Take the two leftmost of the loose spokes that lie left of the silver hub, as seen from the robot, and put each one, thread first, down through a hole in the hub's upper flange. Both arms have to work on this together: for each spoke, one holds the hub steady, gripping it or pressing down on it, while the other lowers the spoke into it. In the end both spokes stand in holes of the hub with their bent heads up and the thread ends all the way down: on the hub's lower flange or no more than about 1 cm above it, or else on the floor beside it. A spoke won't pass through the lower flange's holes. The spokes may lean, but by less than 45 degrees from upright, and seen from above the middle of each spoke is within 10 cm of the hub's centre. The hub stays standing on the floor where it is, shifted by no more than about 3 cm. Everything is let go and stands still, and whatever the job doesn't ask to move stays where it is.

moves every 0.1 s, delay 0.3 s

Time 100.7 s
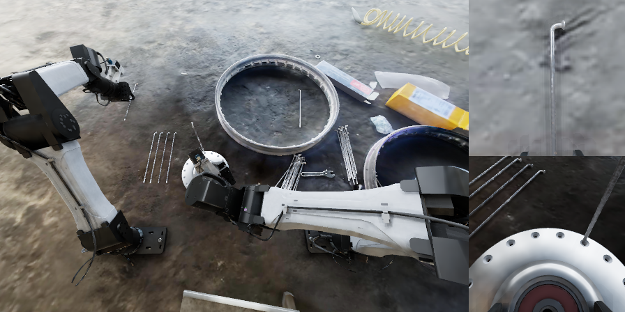C566 R473618289453559565581500559061 L384635379500588547600500500030

R504509502498501498490 L502505505
R504509502498501498490 L502505504
R504509502498501498490 L502505504
R504509502498501498490 L503505504
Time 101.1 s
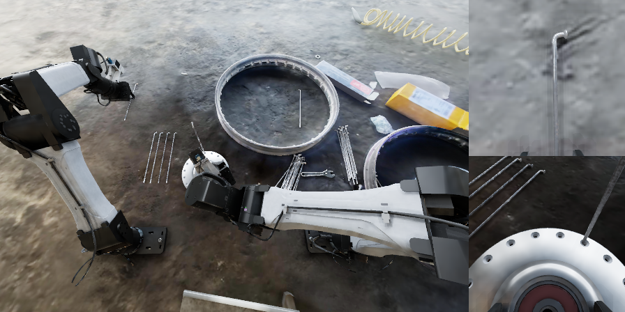C566 R473618289453559565581500559061 L383635380499587549600501500030

R504509502498501498490 L503505504
R504509501499501498490 L503505504
R504509502498501498490 L502505504
R504509502498501498490 L502505504
R504509501498501498490 L502505503
R504509502498501498490 L501505503
R504509502498501498490 L501505503
R504509501498501498490 L502505503
R504509502498501498490 L502505503
R504509502498501498490 L502506503
R504509501498501498490 L502507503
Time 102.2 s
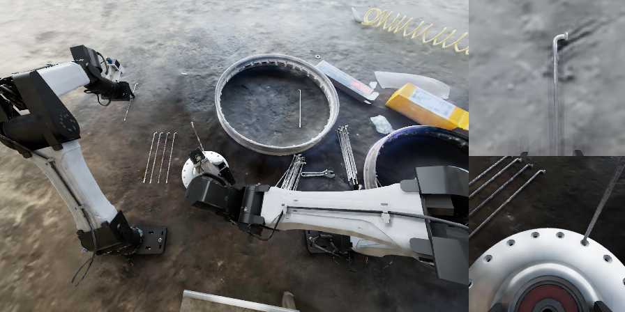C566 R473618289453559565581500559061 L383635380499587549600501500030

R504509502498501498490 L502507503
R504509502498501498490 L502507503
R504509502498501498490 L502507502499500499495
R504509501499501498490 L502507502499500499495
R504509501498501498490 L502507502499500499491
R504509502498501498490 L503507501499500499491
R504509502498501498490 L503507501499500499491
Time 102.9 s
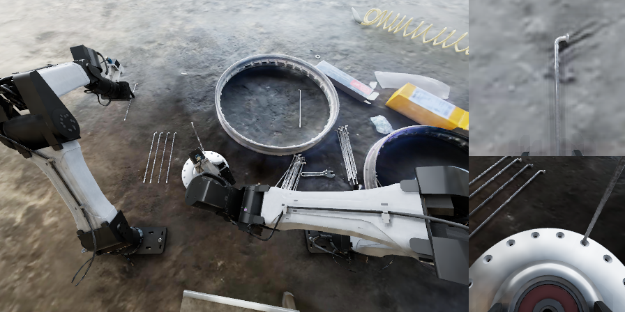C566 R473618289453559565581500559061 L383635381499587550600501500028

R504509502498501497490 L504507500499500498491
R504509501499501498490 L504507500499500498492
R504509501498501498490 L505507500498501498494
R504509502498501498490 L505507499498501498495
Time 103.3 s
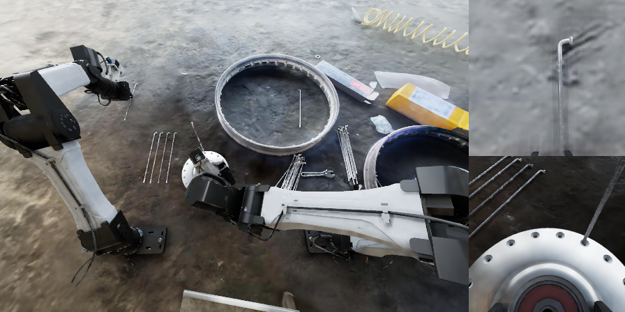C566 R473618289453559565581500559061 L383635381498586550600502501015

R504509502498501498490 L505507499498501498495
R504509502499501498490 L505507499
R504509501498501498490 L505507499
R504509501498501498490 L506507499
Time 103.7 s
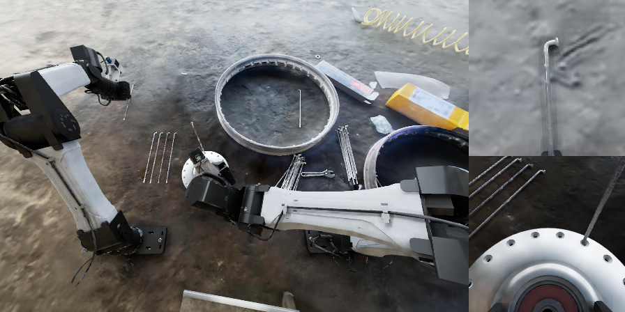C566 R473618289453559565581500559061 L382635381497586550600502501003

R504509502498501497490 L506507499
R504509502498501498490 L506507499498501498506
R504509501498501498490 L505507499498501498500
R504509501498501498490 L506507499
R504509501498501497490 L506507499
R504509502498501497490 L505507499
R504509502498501498490 L505507499
R504509501498501498490 L505507499498501498500
R504509502498501498490 L506507499
R504509502499501498490 L505507499498501498500
R504509502498501498490 L505507499
R504509502498501498490 L505507499
R504509501498501498490 L505507499
R504509502498501498490 L505507499
R504509501498501497490 L508499487495500498500
R504509501498501498490 L511492475492498498500
R504509501498501498490 L514487463489497498500
R504509502498501497490 L516482453487496498500
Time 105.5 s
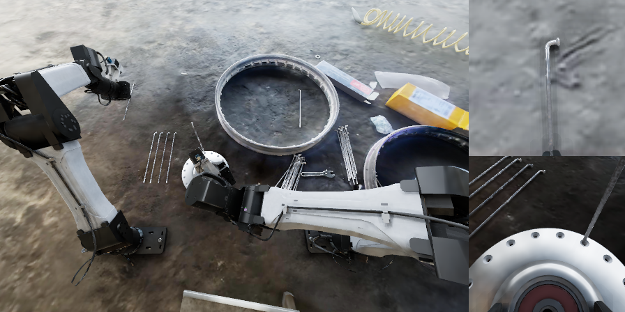C566 R473618289453559565581500559061 L382635382497586551600502501003

R504509502498501498490 L516482446481496498500
R504509502499501498490 L515481444477495498500
R504509501498501498490 L513481444475495499500
R504509502498501498490 L512481440474495499500
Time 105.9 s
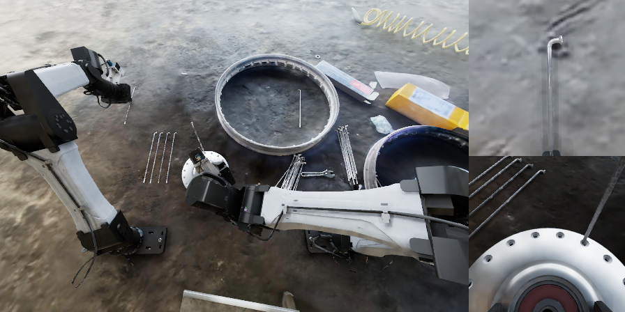C566 R473618289453559565581500559061 L386635374499590544600499503003

R504509502498501497490 L508480453481496500500
R504509502498501498490 L508480451480496500500
R504509501498501498490 L509481447478495500500
R504509501498501498490 L507480457482496501500
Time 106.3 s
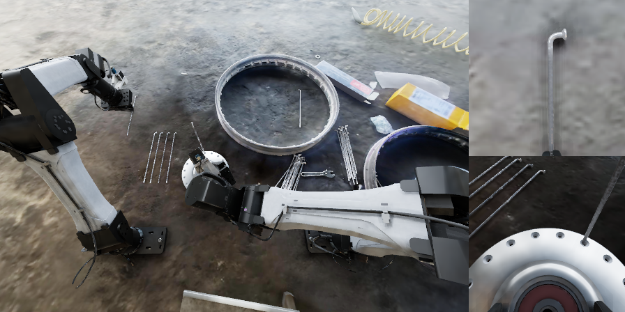C566 R473618289453559565581500559061 L390636362502597523600496507003

R504509502498501497490 L508480454481496501500
R504509502498501497490 L508480451479496501500
R504509501499501498490 L506480461484497501500
R504509502499501498490 L506480458482497501500
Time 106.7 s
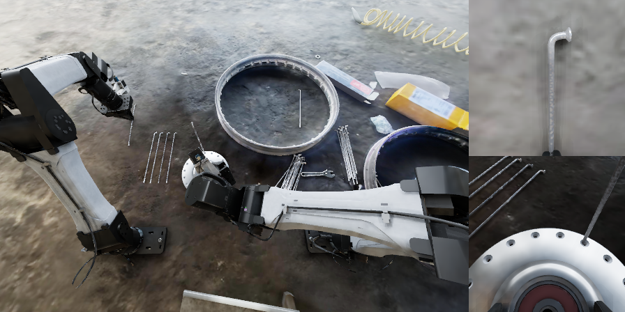C566 R473618289453559565581500559061 L393636351504600505599495512003

R504509502498501498490 L507482455480496501500
R504509502498501498490 L505483464485497501500
R504509501498501498490 L507485461483497501500
R504509502498501498490 L507488460483497500500
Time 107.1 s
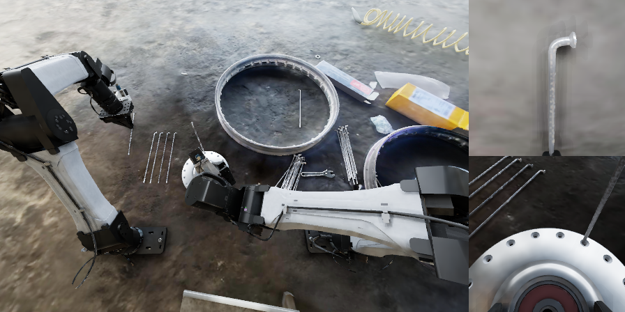C566 R473618289453559565581500559061 L395635340506599487599496516003

R504509502499501498490 L507489460483498500500
R504509502498501497490 L507491460484498500500
R504509501498501497490 L506492463485498500500
R504509501498501497490 L505492467487499500500
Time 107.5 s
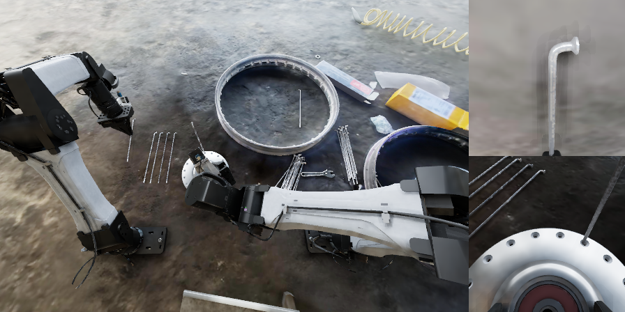C566 R473618289453559565581500559061 L397634331508596473598497520003

R504509502498501498490 L504490470489499500500
R504509502498501498490 L503489474491499501500
R504509502499501497490 L503489477492499501500
R504509501498501497490 L502489479493499501500
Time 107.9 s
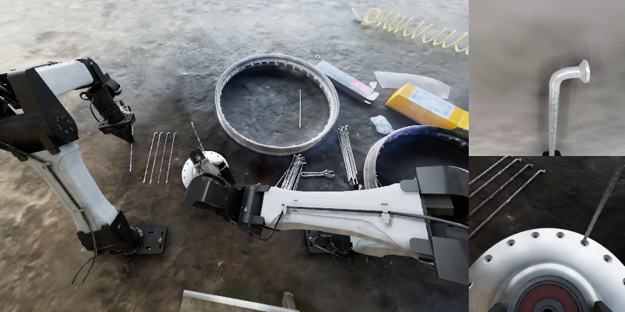C566 R473618289453559565581500559061 L399636324511592463597497522003

R504509501498501498490 L501490481494500501500
R504509502498501498490 L501490482495500501500
R504509501498501497490 L501491485496500501500
R504509502499501498490 L500491488
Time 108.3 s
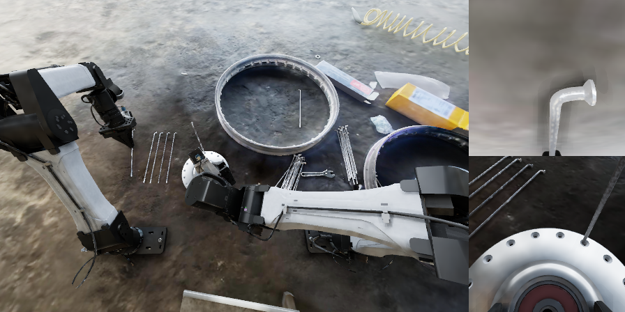C566 R473618289453559565581500559061 L401636319513589457597498524003

R504509502498501497490 L499491492
R504509502498501498490 L498491494
R504509501499501498490 L498491495
R504509501498501497490 L498491495
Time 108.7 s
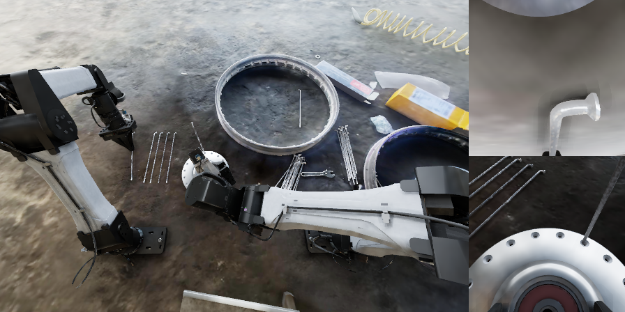C566 R473618289453559565581500559061 L401636316514587453597498524003

R504509501498501497490 L498491495
R504509502498501498490 L498491495
R504509502498501498490 L497491497
R504509501499501497490 L497491499
R504509501498501497490 L497491500
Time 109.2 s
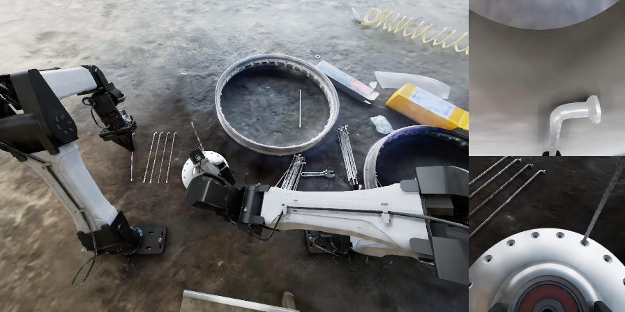C566 R473618289453559565581500559061 L402636315514587452597498524003

R504509501498501498490 L497491500
R504509502499501498490 L497491500
R504509502499501497490 L497491500
R504509501498501497490 L497491500
R504509501498501498490 L497491500
R504508502499501498490 L498491501
R504509502499501497490 L499492501
